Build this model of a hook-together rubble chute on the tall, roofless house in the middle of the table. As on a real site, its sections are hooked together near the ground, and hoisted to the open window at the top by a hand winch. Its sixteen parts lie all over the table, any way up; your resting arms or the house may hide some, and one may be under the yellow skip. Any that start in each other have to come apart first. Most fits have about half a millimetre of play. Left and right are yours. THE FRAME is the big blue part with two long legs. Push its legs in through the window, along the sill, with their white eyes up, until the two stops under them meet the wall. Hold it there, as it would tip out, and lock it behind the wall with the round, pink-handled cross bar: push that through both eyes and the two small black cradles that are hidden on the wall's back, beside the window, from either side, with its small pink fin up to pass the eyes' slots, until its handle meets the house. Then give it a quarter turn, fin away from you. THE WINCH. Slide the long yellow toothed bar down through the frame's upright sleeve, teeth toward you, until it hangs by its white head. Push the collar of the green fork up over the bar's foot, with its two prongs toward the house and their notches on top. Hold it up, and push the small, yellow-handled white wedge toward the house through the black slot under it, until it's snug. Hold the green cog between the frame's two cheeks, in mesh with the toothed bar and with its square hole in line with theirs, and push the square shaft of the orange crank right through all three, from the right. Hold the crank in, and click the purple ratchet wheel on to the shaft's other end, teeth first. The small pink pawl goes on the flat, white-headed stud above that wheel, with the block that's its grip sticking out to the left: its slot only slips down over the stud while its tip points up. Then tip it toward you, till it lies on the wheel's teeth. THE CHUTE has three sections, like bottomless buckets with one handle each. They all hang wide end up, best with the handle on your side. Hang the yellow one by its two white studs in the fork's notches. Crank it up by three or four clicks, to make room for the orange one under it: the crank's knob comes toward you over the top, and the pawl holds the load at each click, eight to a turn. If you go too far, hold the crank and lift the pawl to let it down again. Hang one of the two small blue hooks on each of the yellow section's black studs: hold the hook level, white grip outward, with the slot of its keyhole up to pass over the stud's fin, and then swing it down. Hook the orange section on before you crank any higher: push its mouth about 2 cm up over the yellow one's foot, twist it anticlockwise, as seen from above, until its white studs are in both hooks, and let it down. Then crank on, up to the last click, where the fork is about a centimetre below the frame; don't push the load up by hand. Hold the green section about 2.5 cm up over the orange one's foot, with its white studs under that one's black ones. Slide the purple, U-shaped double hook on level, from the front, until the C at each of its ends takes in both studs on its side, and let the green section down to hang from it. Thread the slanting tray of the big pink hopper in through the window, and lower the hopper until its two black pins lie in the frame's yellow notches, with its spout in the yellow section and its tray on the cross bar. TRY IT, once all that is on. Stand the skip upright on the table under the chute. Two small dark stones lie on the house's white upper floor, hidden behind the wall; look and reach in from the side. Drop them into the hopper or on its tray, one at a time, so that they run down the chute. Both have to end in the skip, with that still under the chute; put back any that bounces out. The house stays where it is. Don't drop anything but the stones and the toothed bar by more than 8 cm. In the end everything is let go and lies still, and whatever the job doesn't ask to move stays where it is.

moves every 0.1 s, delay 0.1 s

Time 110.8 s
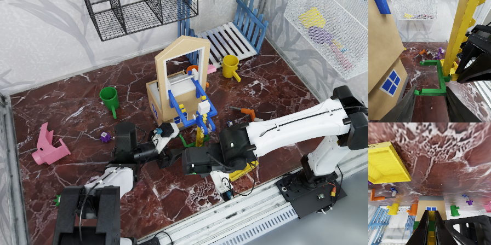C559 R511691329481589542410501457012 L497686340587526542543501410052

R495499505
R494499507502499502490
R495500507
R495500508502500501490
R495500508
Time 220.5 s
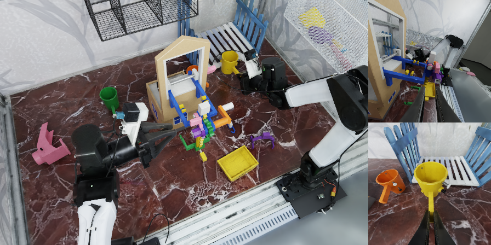C559 R547696416455547576586500551009 L489642327588505547547475415020

R489517447493482495492 L498543515492491507500
R491518455493485495492 L499536511494493506500
R492518455493485496492 L498537510494493506500
R492519453493485496492 L499539508494493507500
R492520446492483495492 L499544508493493508500
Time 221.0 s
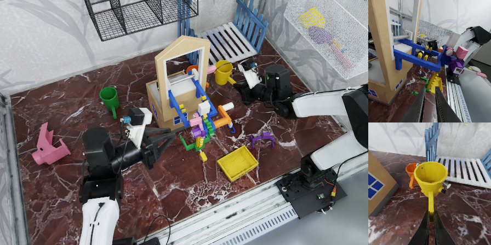C559 R542694402443547567576499565009 L488655331582514556557471423020

R494518456493486495492 L499534506494494507500
R495519456493486495492 L498535505494494508500
R496522452492486495492 L498537503494494509500
R495524444492483495492 L498545501493495510500
R497522455492486495492 L498537501494496509500
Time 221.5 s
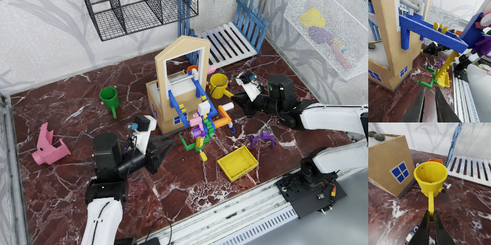C559 R538693386432548556563498578009 L487669333575526560566469431020

R497519457494487496492 L497537499494496509500
R496517454495487496492 L498538498494496511500
R496516453495487497492 L498540496494497510500
R487517458496490497492 L500536495493498508500
R480522463496493497492 L500529494494500506500
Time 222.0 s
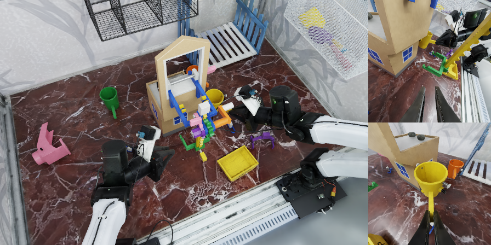C559 R534691371423545544549498587009 L486684332568539561573469439020

R477526467496496497492 L503523494495501505500
R469523461495491498492 L503515495497501504500
R462517456496486499492 L503510496499502503500
R458513452495482500492 L502505498
R456508449496477502491 L503503499
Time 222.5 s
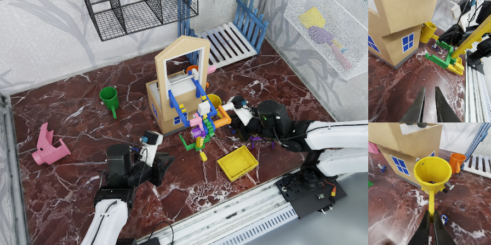C559 R531697368432549555560495580009 L486691330566545560575469441020

R457503449496473503491 L503503499
R456500445496469503491 L503503499
R456499442495465502491 L502502499
R455499440495463502491 L502501499
R455499441496462501491
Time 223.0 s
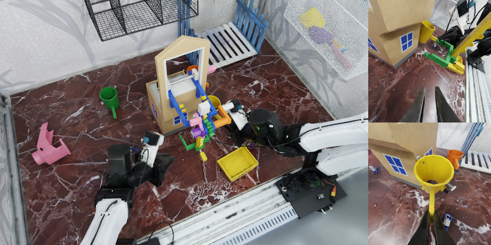C559 R529699367437549561567495574009 L486691330566546559574470440020

R456499441496461501491
R455499440496459501491
R455498440495459501491
R455498440495459501491
R455498440495459501491
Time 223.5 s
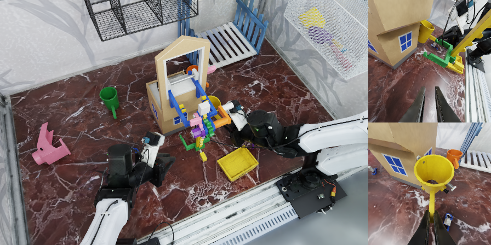C559 R529699366438549562568495573009 L486691330566546559574470440020

R455498440496459501491
R455498440496459501491
R455498440496459501491
R455498440495458501491
R455498440495458501491
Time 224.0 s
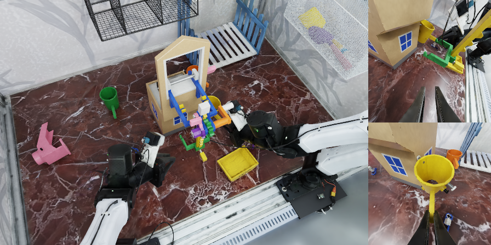C559 R529699366438549562569494573009 L486691330566546559574470440020

R455498440495458501491
R455498440495458501491
R455498441495458501491
R455498440495458501491
R455498440495458501491
R500500500500500500491
hold
R498500497
R496501496499497500491
R496501495499497500491
R496502495499497500491
R496502495499497500492
R504508490498493497491
R512514485497489493492
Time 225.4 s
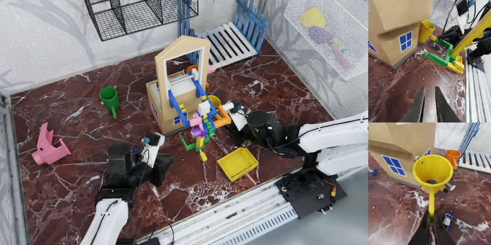C559 R529699367439548563570494572009 L486691330566546559574470440020

R512511483496484491492
R510511481494480489492
R502512480494478488492
R496512481495479488492
R492513483497482489492
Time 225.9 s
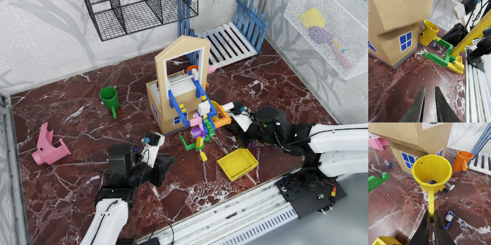C559 R529697361429551549554494584009 L486691330566546559574470440020

R489514483497483490492
R488516485498487490492
R487515488498491492492
R485512488499494494492
R484510489500497495492
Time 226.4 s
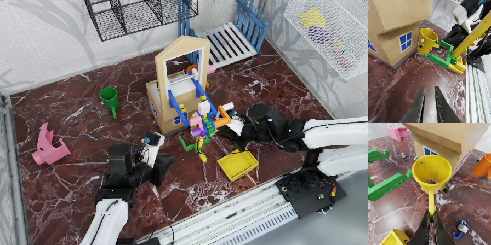C559 R523698356425557534536493593009 L486691330566546559574470440020

R489508491500498497492
R491507494500500497492
R493506500501503498492
R492507501501504497492
R495506502501504498492
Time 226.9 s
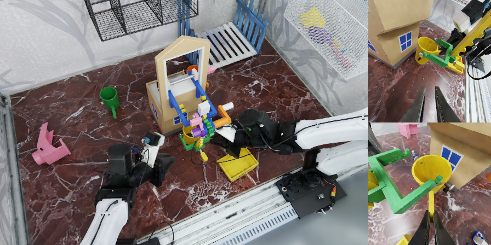C559 R517700349423559526527493596009 L486691330566546559574470440020

R497505505501505498492
R498503505501505498492
R498504503500504497492
R498504503500504497492
R499506503500504496492
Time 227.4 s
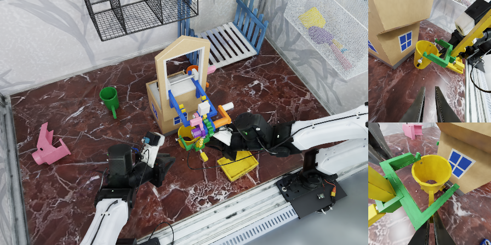C559 R514699346422558524524492597009 L486691330566546559574470440020

R502508504500504495492
R504509506500505495492
R506510508500506495492
R507511508500506495492
R507511508500506495492
